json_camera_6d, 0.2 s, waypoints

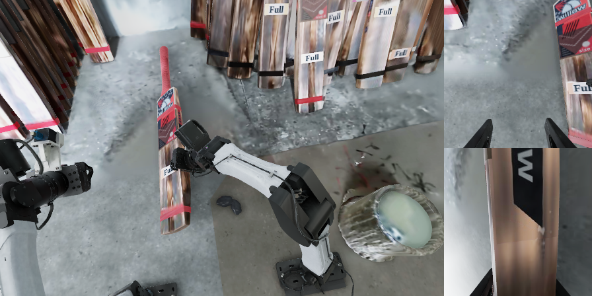R -143 59 757, -57 25 78, 82 19 54, 51. L -360 63 559, -10 -13 99, 98 -16 8, 58. Camera 783, 0 -45 -89
{"right": {"position": [-0.143, 0.059, 0.757], "rotation": [0.013, -0.949, 0.315, 0.821, 0.190, 0.538], "gripper": 0.051}, "left": {"position": [-0.360, 0.063, 0.559], "rotation": [-0.143, -0.980, -0.141, 0.985, -0.155, 0.077], "gripper": 0.058}}

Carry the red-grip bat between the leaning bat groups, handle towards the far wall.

{"right": {"position": [-0.159, 0.034, 0.764], "rotation": [0.019, -0.955, 0.296, 0.818, 0.185, 0.544], "gripper": 0.012}, "left": {"position": [-0.360, 0.063, 0.559], "rotation": [-0.143, -0.978, -0.149, 0.986, -0.155, 0.069], "gripper": 0.058}}
